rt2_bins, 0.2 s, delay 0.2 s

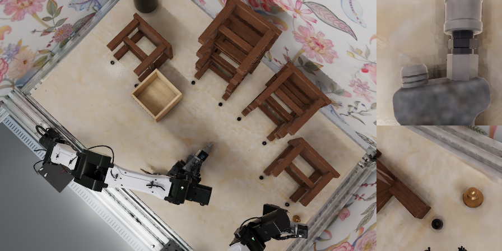R 368 -431 79, 57 -43 -70, -75 -61 -23, 24. L 269 -80 26, 38 13 -92, 7 -99 -11, 40. Camera 277 -71 1146, 10 8 -99, 67 -74 0

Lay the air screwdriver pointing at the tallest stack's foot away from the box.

0 128 128 127 127 128 128 191 132 122 129 131 128 100 255
